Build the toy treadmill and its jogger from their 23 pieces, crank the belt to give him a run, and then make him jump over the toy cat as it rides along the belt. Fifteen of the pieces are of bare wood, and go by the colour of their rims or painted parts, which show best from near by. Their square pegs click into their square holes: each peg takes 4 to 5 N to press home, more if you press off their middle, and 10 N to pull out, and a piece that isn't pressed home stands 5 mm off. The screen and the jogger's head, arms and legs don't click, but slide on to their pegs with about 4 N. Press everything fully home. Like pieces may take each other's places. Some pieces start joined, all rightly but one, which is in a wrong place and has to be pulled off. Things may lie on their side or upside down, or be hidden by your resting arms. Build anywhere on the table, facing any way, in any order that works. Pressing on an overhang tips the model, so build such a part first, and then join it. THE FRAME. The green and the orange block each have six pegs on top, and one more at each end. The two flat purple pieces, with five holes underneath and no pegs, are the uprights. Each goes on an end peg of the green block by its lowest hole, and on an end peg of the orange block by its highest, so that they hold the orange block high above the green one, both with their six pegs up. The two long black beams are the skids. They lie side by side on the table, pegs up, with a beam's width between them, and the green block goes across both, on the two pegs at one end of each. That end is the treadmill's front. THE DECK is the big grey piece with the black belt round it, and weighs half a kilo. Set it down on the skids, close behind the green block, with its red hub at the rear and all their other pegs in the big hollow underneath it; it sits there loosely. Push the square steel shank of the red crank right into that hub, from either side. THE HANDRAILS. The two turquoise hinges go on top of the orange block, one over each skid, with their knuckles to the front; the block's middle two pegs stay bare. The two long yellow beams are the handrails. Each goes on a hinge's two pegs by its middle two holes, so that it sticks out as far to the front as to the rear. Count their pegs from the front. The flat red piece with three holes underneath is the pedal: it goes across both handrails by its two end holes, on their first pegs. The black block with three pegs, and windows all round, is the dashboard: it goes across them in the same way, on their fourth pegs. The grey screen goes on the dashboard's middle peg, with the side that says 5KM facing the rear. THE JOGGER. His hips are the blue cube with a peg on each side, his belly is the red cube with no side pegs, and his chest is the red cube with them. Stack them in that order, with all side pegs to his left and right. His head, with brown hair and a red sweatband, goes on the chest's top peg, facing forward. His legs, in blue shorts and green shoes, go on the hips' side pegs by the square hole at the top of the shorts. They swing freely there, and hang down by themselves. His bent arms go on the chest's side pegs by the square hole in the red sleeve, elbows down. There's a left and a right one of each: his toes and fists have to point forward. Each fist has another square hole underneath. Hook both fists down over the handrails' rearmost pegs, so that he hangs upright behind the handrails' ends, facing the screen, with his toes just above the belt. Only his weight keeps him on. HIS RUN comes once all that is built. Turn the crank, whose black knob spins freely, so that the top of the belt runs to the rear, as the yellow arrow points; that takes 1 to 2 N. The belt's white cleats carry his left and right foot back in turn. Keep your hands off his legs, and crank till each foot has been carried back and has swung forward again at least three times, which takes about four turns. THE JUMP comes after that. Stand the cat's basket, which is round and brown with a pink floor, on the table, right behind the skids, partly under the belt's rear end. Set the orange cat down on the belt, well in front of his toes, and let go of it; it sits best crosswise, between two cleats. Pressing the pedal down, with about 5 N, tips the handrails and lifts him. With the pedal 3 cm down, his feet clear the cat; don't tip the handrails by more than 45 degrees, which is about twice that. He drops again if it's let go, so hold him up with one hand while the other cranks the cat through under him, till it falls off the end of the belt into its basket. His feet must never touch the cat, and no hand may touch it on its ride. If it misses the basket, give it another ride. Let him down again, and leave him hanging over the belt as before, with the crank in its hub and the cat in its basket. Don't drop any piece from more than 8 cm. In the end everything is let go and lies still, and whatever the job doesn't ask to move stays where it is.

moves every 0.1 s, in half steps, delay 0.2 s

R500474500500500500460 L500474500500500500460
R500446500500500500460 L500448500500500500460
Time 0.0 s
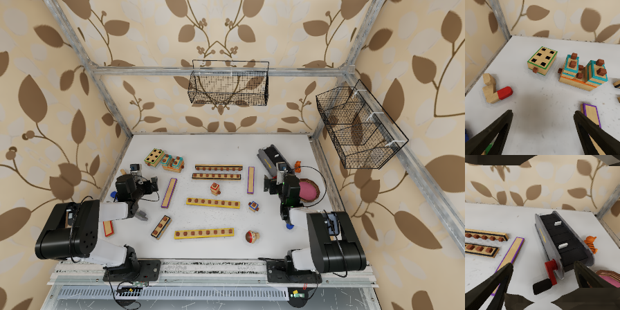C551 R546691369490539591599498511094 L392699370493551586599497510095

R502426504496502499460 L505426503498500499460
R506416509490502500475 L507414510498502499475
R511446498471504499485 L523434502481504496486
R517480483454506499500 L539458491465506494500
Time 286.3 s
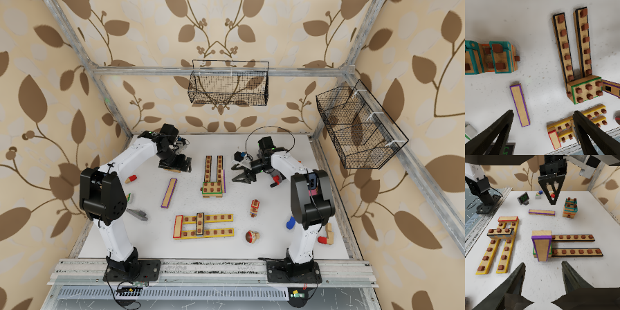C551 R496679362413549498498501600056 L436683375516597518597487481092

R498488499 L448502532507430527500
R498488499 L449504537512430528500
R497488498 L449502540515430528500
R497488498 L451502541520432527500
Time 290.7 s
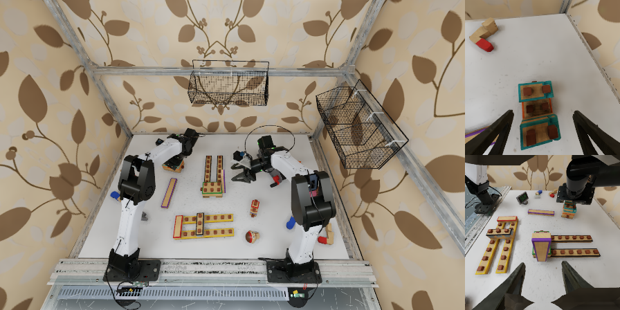C551 R496678362414550499499500600056 L416697401443574536538484591092

R444532492 L490520497495490511500
R442544495 L488528496492488511500
R463540503 L487520494494490513500
R483534510 L487518491492490511500
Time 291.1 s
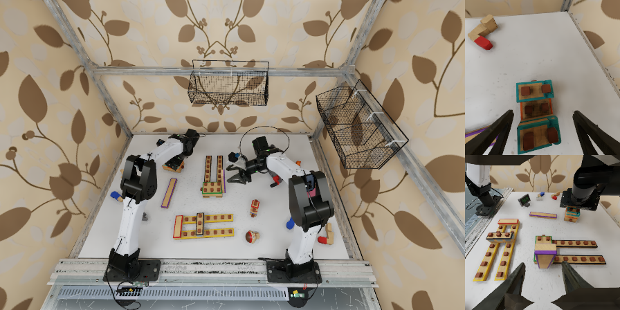C551 R488679359413549496496499600056 L417701402442574533536486592092

R499532512498506496500 L487518491491488513500
R504534508496504495500 L487522494489488512500
R504536505495504497500 L486526488489488512500
R503536502495504497500 L483518483489492512500
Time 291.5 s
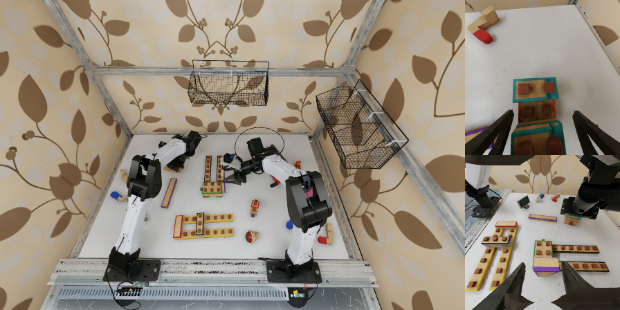C551 R485679360413548498496498600056 L417705402440575529532489594092

R503536502495502497500 L484512484490492510500
R504534501493502495500 L486506488493494510500
R504532501495502497500 L489508492493494510500
R504532501495502497500 L486512488490494510500
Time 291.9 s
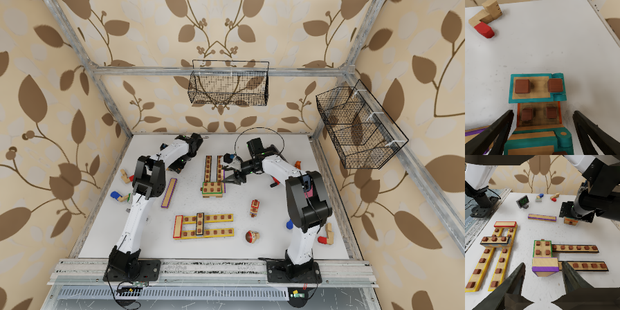C551 R485679360413548499497498600056 L417710401438575523528494596092

R504532501493502495500 L486514488490492510500
R504532501493502495500 L486508488493494510500
R504532501495502497500 L486504485493496510500
R504532501495502497500 L486502488493496510500
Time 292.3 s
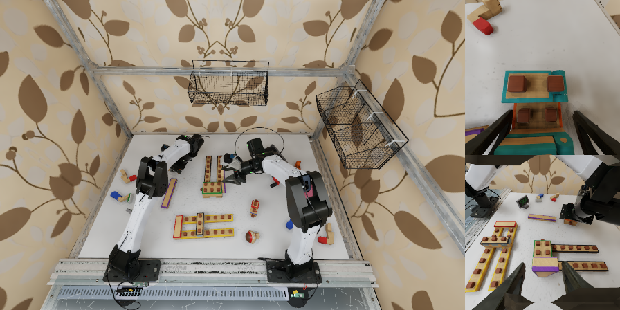C551 R485679360413548499497498600056 L417713402437575520526496596092

R504532501495502497500 L486500488494496508500
R504532501495502497500 L487500491494498508500
R504532501493502495500 L486498488494498508500
R504530501493502495500 L488498489494498508500
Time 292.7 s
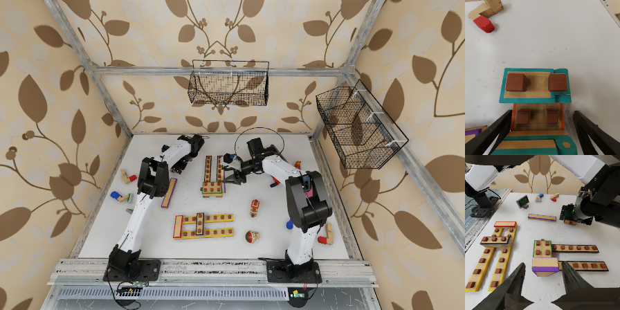C551 R485679360413548499497498600056 L417713401437575519525497597092

R503524502495502497500 L488498489494498508500
R503520502 L490498490494498508500
R503520502 L488498489494498508500
R503520502 L490496490495500507500
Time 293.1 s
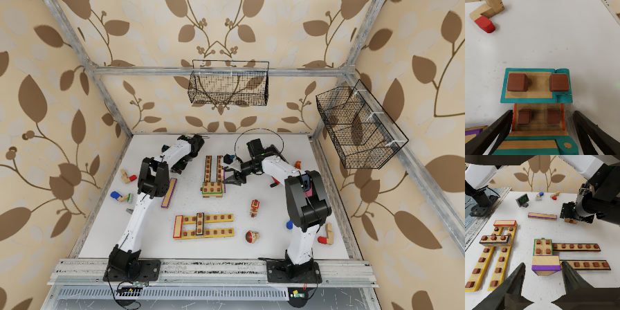C551 R485681360413549498497498600056 L417713401436575518525497597092

R503520502 L488496489497500508500
R504520501 L490496490497500508500
R503520500 L489494492497500508500
R503518500 L491488496498500506500
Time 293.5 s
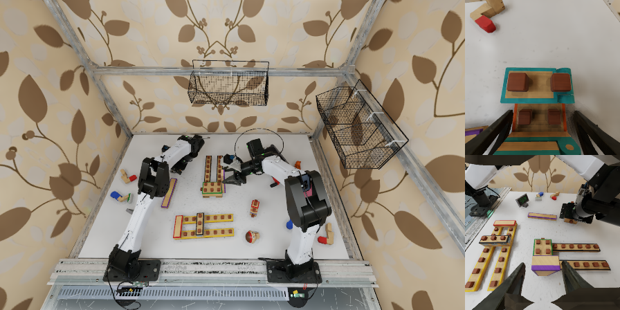C551 R485681360413549498497498600056 L416714400436575517525499597092

R503518502 L491488496498500506500
R503516502 L491488496498500506500
R503516502 L491488496498500506500
R503516502 L491488496498500506500
R503516502 L492488497498500506500
R503516502 L492490497500500507500
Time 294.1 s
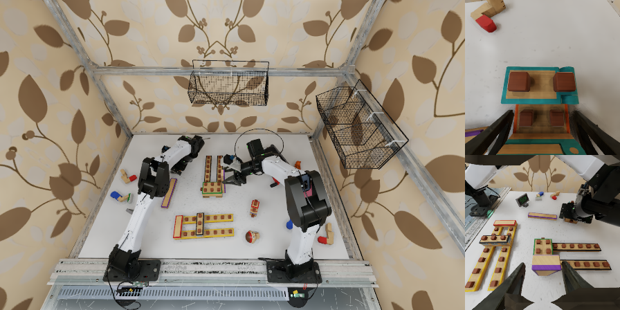C551 R485681360413549498497499600056 L416714400436575517525499597092

R503516502 L493490500
R502510501 L494494498
R502506501 L494494498
L494496498
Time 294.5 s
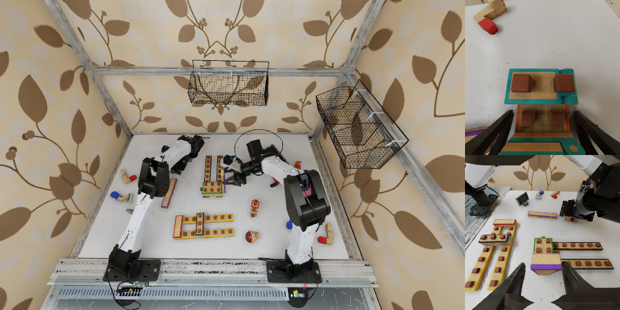C551 R485683360413550498498500600056 L416713400435574517525500597092

L493496500
L493496500
L493496500
R502502501500500500460 L493496500500498503460
R500502500500500500460 L493496500500498503460
R500502500500500500470 L496496499500500503466
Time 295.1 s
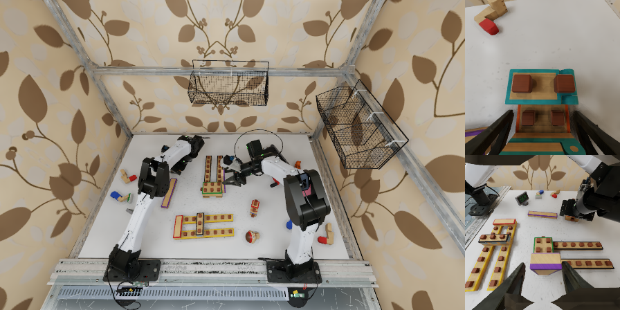C551 R485683360413550498498500600038 L416713400435574517525500597073

R501502498500500500478 L497496500502500504477
R501502498500500500478 L497498500502500504477
R501502498500500500478 L496496499500500503477
L496496499
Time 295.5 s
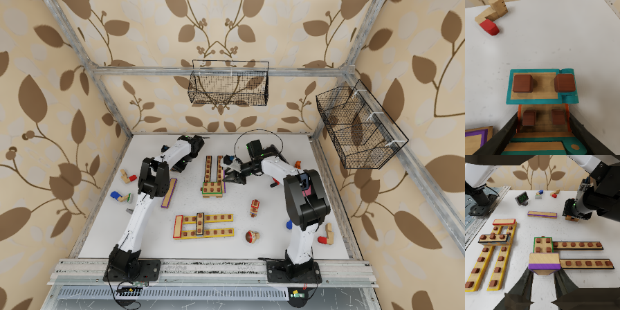C551 R485683361413550498498500600031 L416713400435574517525500597063

L496498499
L496498499
L496496499
L496498499
L497496500
L497498500
L497498500
L496498499
L496496499
L496496499
L497498500
L497498500
L497496500
L496496499
L497496500
L497498500
L496498499
L496496499
L497496500
L497496500
L497496500
L496498499
L496496499
L496498499
L495472489
L493446478
L492416463498502503490
L494388454497504500490
L505394462487518491490
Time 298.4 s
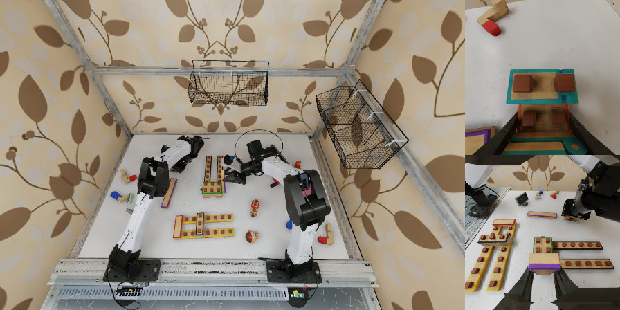C551 R485683361413549498498500600031 L415712397434574514525503597063

L517416466476534483490
L526452467463548479490
L532478466456558476490
L537486472456564471490
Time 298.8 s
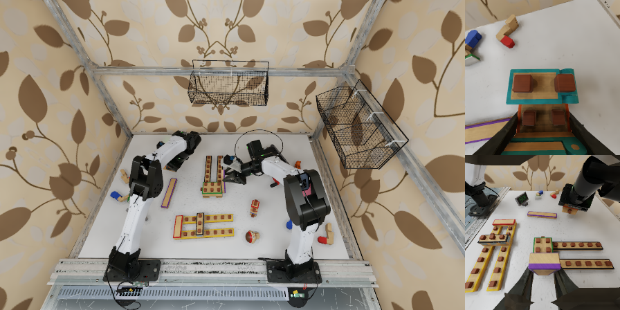C551 R485683361413549498498500600031 L416701392441579514536511593063

L541482477462566468490
L544472483468570465490
L545466485474570464490
L546466486478572462490
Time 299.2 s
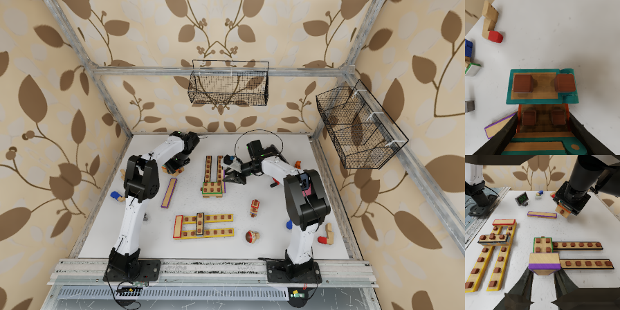C551 R485683361413549498498500600031 L421703386455589507564526573063

L545466488481574462490
L544468487485576462490
L545466488489576460490
L547462489495576459490
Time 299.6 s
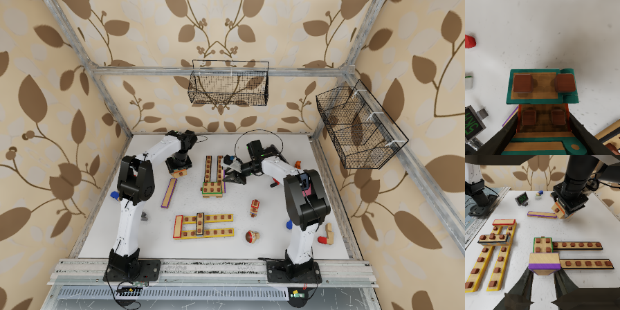C551 R485683361413549498498500600031 L427702382471596505585524546063

L550458492499578460490
L550456492505578459490
L551454490507580459490
L553452491511578457490
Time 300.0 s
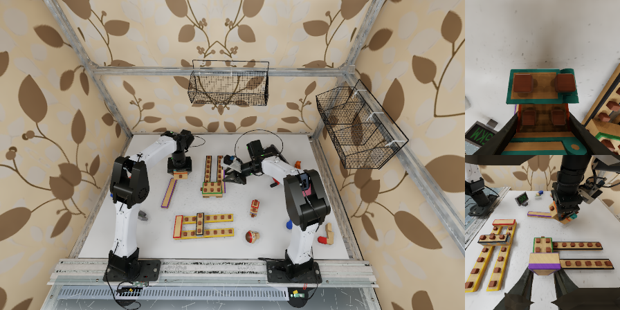C551 R485683361413549498498500600031 L434701377491600502599509506063

L553450494514578456490
L553448494520578455490
L555446492522580455490
L556442491526580453490
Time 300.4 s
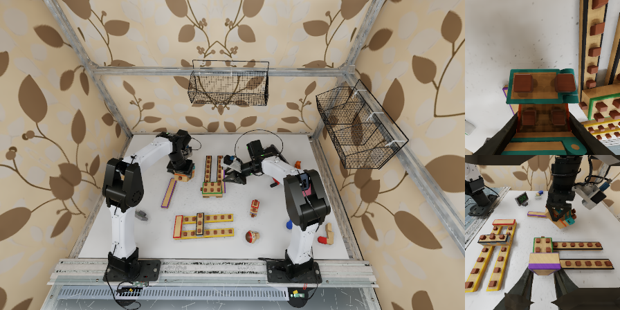C551 R485683361413549498498500600031 L439698373509600499595491470063

L557438492529578452490
L556436491535578451490
L557436489538576451490
L555432488540576450490
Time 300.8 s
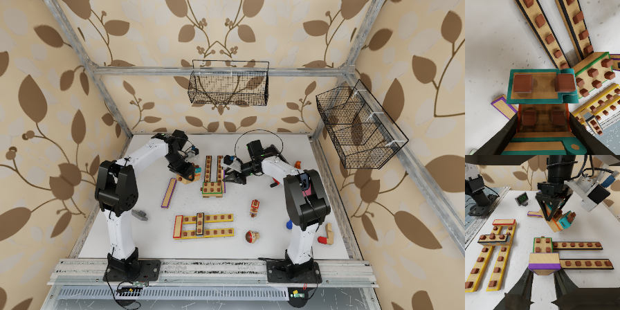C551 R485683361413549498498500600031 L445694369526597498575478438063

L557430489543576450490
L557426489547574448490
L556426486550572447490
L556422483551570446490
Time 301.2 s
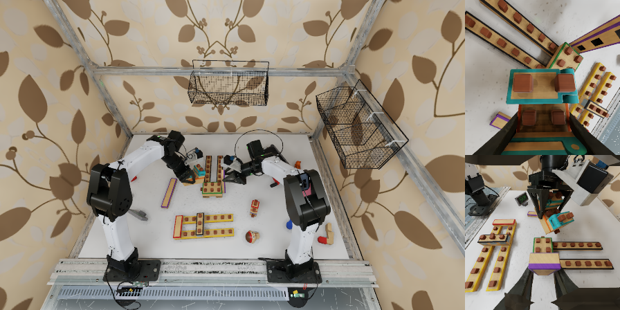C551 R485683361413549498498500600031 L450690364542591497545476414063

L556420483554570445490
L574426489546556452490
L590434495539542459490
L575444502530528468490
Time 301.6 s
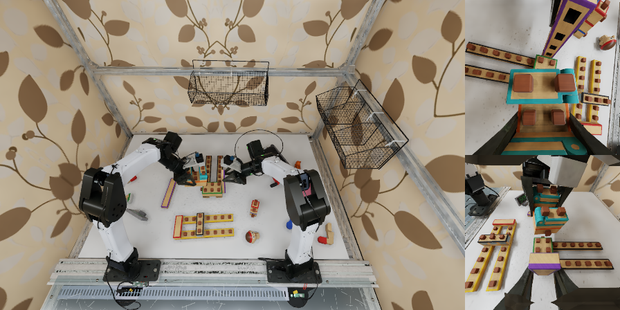C551 R485683361413549498498500600031 L454685361555584496516484403063

L559450500523518472490
L535454506517510476490
L523456509515506479490
L520458507513506478490
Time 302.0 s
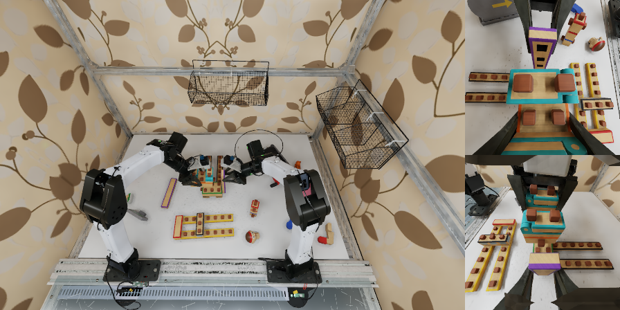C551 R485683361413549498498500600031 L462683359560580495502492400063

L521458505512506479490
L521458505512506479490
L521458505512504479490
L519458504512504479490
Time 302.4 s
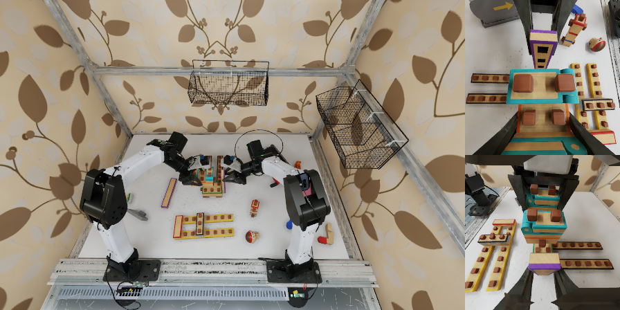C551 R485683361413549498498500600031 L463683360560580496502493400063

L519458504512504479490
L519458504512504479490
L521456505512504479490
L521456505512504479490
L519456504512504479490
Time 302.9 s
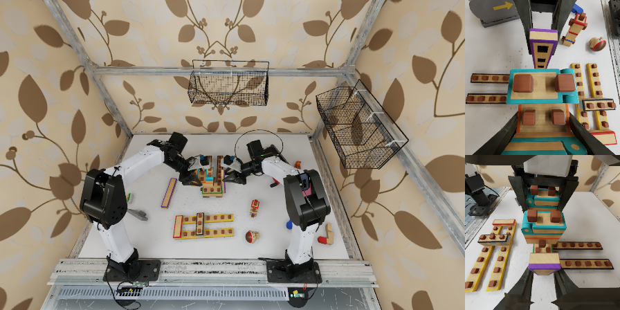C551 R485683361413549498498500600031 L463683360560580496502493400063

L519456504512504479490
L519456504511504481490
L519454504511504481490
L519454504511504481490
L519454504512504479490
L519454504512504479490
L519454504511504481490
L519454504511504481490
L519454504511504481490
L519454504512504479490
L519454504511504481490
L518458506511504481490
L517466504509504484490
L517468504509504484490
L514470505509504484490
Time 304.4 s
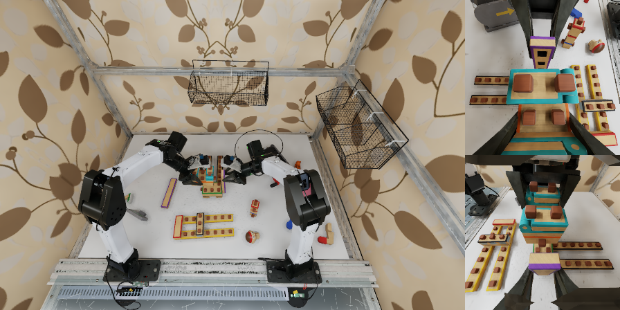C551 R485683361413549498498500600031 L463682360562578497501495400063

L514470505509504484490
L514470505509504484490
L514470505508504486490
L514470505508504486490
L512472504506502487490
L511474505508502489490
L509474504508502489490
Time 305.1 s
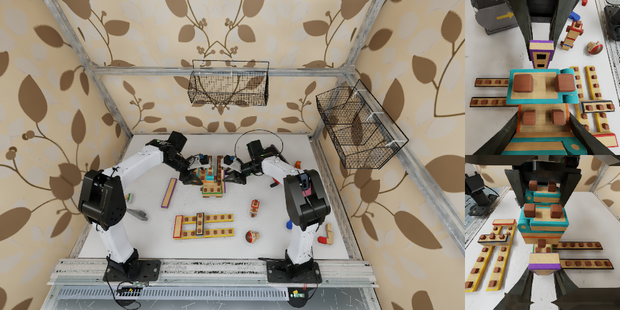C551 R485683361413549498498500600031 L464681359563577496500495400063

L509476504507502490490
L508478503507502490490
L513466506509502484490
L517454507512504479490
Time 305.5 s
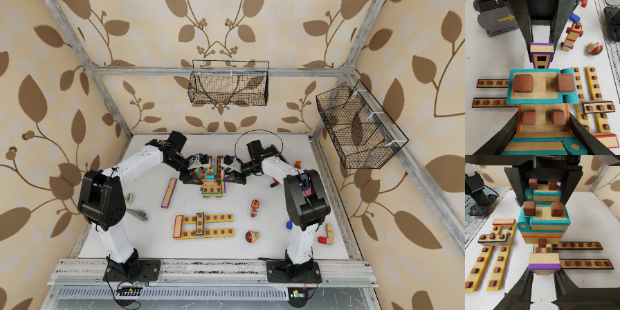C551 R485683361413549498498500600031 L464680360564577497500496400063

L515454506512504479490
L513462506510502483490
L509472504508502489490
L508480503505502489490
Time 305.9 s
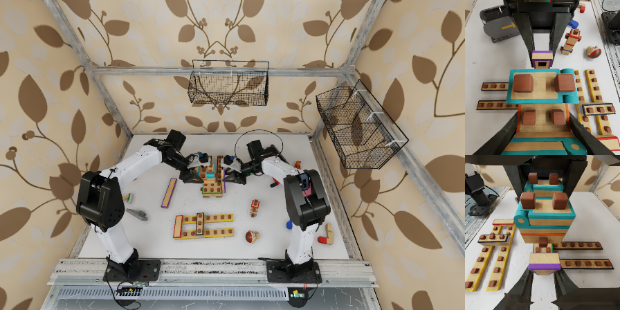C551 R485683361413549498498500600031 L465677360567574499499499400063

L504488501503502492490
L503494500501500496490
L500500500501500498490
L498506499499500502490
L498508499
L498506499
L498506499
L498506499
L498506499
L498506499
L498506499
L500506500
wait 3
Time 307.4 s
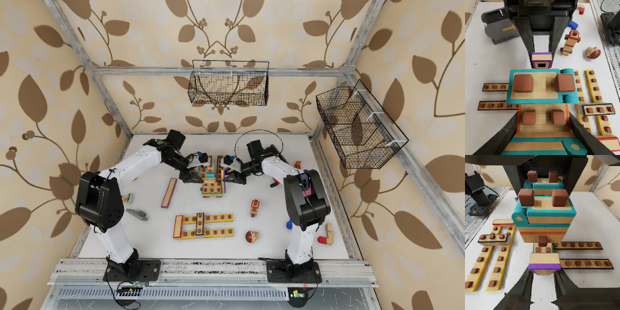C551 R486683361413549498498500600031 L465677360567574499499499400063

L506502502
L513500502
L518498503
L521496505
L523496506
L520496510
L515496513
L512494514
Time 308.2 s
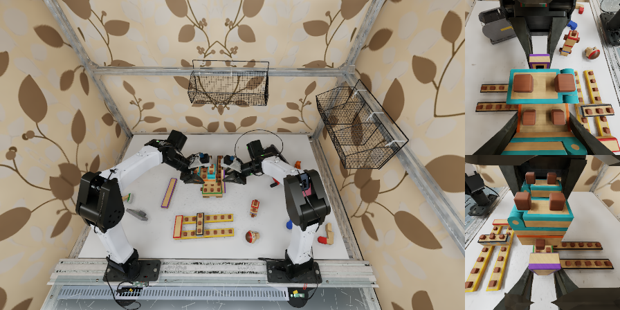C551 R486683361413549498498500600031 L466678359567574498499498400063

L512494514
L512492514
L512492514
L512492514
L512492514
L512494514
L511494513
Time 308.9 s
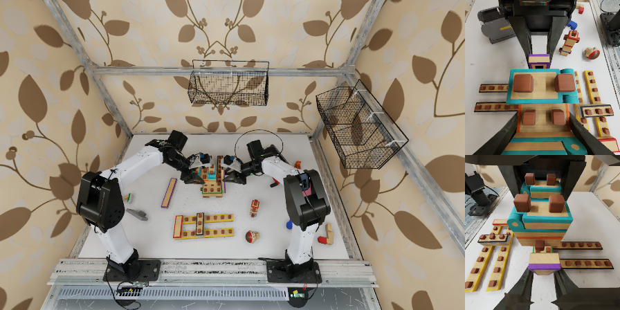C551 R486683361413549498498500600031 L466678359567575498499498400063

L507498507
L504498505
L504498505
L504498505
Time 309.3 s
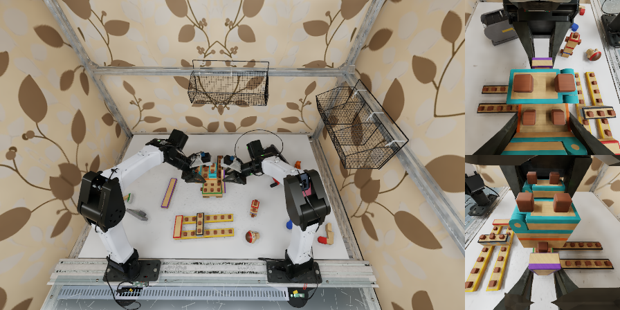C551 R486683361413549498498500600031 L467677360567574499500499400063

L504498505
L504498505
L504500505
L503500502
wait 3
L504500501
L506500499
L506500499
hold
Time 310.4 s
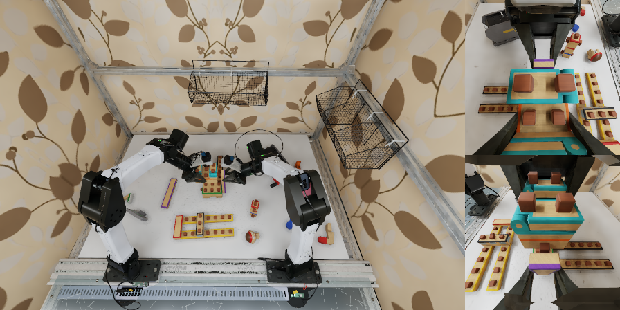C551 R486683361413549498498500600031 L468677361567574499500499400063

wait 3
L502500501
L504500501
L504500501
hold
hold
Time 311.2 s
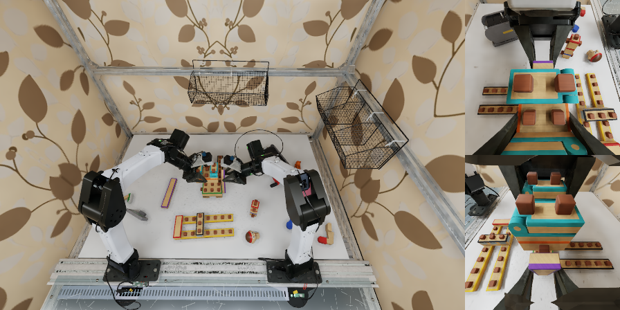C551 R486683361413549498498500600031 L469677360567574499500499400063

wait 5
L503500500
L504500501
L503500500
hold
hold
hold
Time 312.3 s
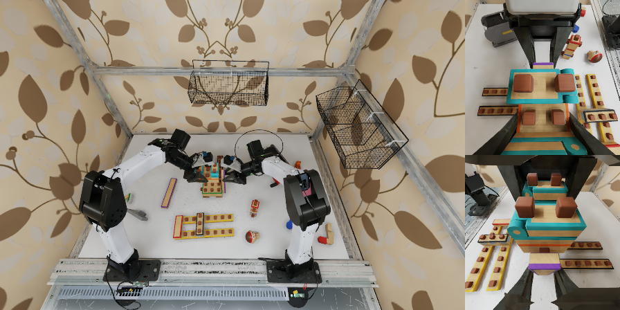C551 R486683361413549498498500600031 L469677361567574499500499400063

R492498497502498501490 L515492496502504494490
R487498494500494503490 L529486494503506490490
R481498489500492503490 L542478493503510485490
R476498485502492504490 L550472492504512481490
R470496484501490506490 L560464489507514476490
R465496480501488506490 L568458487508518471490
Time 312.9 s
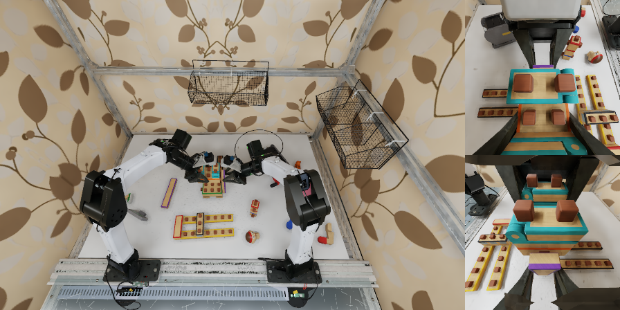C551 R486683361413550498498500600031 L471677361567574499499499400063

R465496480503488507490 L563458488508518471490
R465496480503488507490 L563458488508518471490
R465496480503488507490 L563458488510518473490
R465496480503488507490 L563458488510518473490
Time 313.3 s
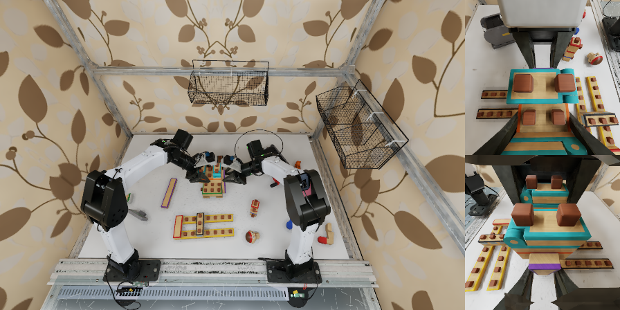C551 R486683361413550498498500600031 L472677360567574499500498400063

R465496480503488507490 L563458488510518473490
R471500482501490506490 L553464491507516476490
R476502485500492503490 L545468492508514479490
R479504488500492503490 L539472493507512483490
R484506488499494502490 L536476494506510485490
R485508490 L531478495505510486490
R489510492498496499490 L527482497505508489490
R491512491 L521486498504506491490
R493514493497498498490 L518488498503506492490
R493514493 L518488498503506492490
R493514493 L518488498504506491490
R493512493 L518488498504506491490
R493512493 L518488498504506491490
R493512493 L518488498504506491490
R493512493 L518488498504506491490
R493512493 L518488498504506491490
R493512493 L518488498504506491490
R495508494 L513492499502504494490
R498506496498498499490 L507494500502502497490
R500502497500500500490 L503498500500500500490
R500500500 L498500499
L498500499500500500518
L498500499500500500518
L498500499500500500515
